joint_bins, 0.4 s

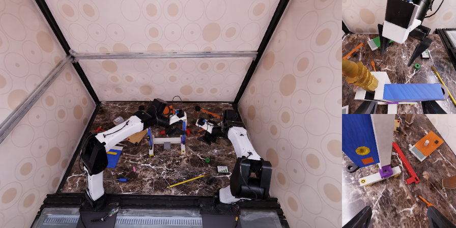R joints -6 86 65 -46 -42 -70, 340 -230 170, 37 63 -68, 91 -38 15, 78. L joints -41 113 98 -28 40 31, 330 -116 230, 2 -86 -50, -100 -1 -1, 62. Camera -121 -72 885, 64 2 -77, 2 -100 -1

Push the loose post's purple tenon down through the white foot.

128 128 128 128 128 128 211 128 129 120 137 129 128 57
